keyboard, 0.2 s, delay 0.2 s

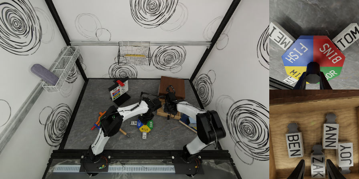R 296 846 475, 11 93 36, 95 0 -30, 38. L 88 819 364, 0 100 0, 78 0 63, 26. Camera 894, 1 77 64, 100 -1 0

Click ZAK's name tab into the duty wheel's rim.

R> x1 L> x7
